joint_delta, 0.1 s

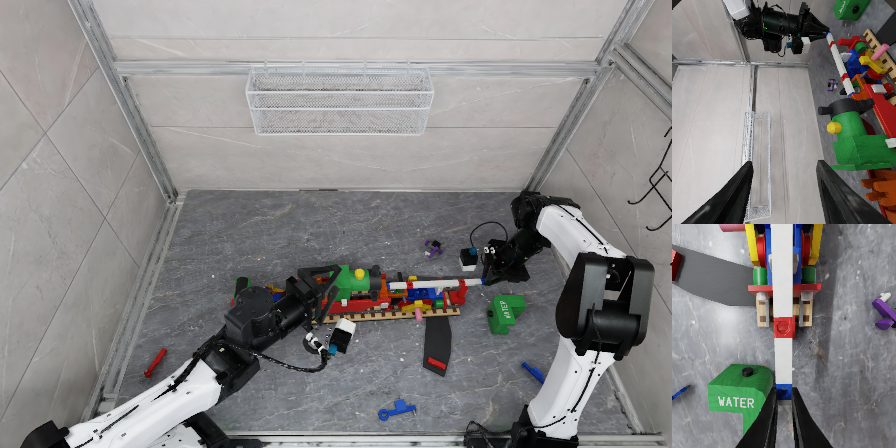R joints -7 113 90 -71 -15 -102, 362 -310 101, -3 27 -96, 100 7 -1, 14. L joints -39 55 25 23 8 90, 258 63 262, 67 -74 -10, -9 6 -99, 61. Camera -120 65 888, 64 -1 -77, 0 -100 1

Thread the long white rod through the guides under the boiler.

R514484493508507520486 L500500500500500500501
